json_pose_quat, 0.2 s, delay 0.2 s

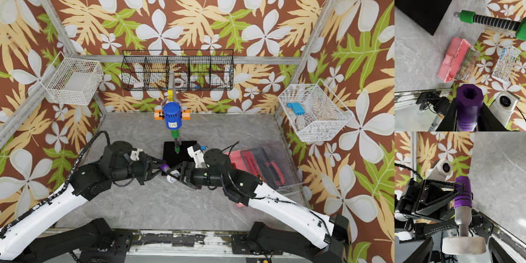R 162 18 282, 20 91 -36, 13 -39 -91, 65. L 210 69 265, 45 -71 -53, 48 -31 82, 25. Camera -127 -66 871, 64 1 -77, 2 -100 0
{"right": {"position": [0.162, 0.018, 0.282], "rotation": [0.554, -0.823, 0.004, -0.122], "gripper": 0.065}, "left": {"position": [0.210, 0.069, 0.265], "rotation": [0.477, 0.805, 0.343, 0.079], "gripper": 0.025}}

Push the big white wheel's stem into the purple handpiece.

{"right": {"position": [0.141, -0.035, 0.298], "rotation": [0.551, -0.827, -0.012, -0.109]}, "left": {"position": [0.212, 0.068, 0.268], "rotation": [0.482, 0.804, 0.340, 0.078], "gripper": 0.012}}
